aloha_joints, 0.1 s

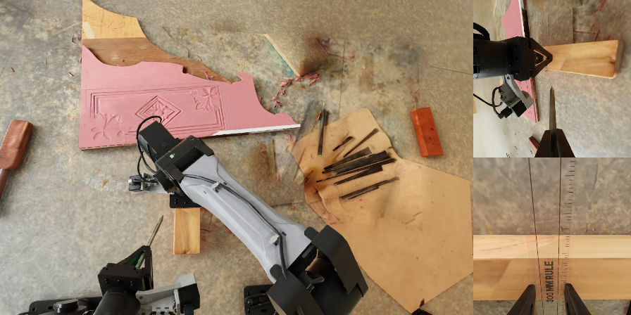R joints 41 107 80 -60 0 -49, 261 2 74, 1 2 -100, 100 0 1, 30. L joints -87 51 46 -66 -42 15, 126 71 183, 68 -20 -70, -72 0 -70, 7. Camera 152 -24 712, 28 -14 -95, -4 -99 14
[-1.520, 0.884, 0.804, -1.159, -0.727, 0.255, 0.08, 0.712, 1.876, 1.388, -1.052, 0.006, -0.852, 0.33]

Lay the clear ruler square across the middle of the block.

[-1.520, 0.884, 0.804, -1.159, -0.727, 0.255, 0.00, 0.712, 1.891, 1.384, -1.047, 0.011, -0.851, 0.16]
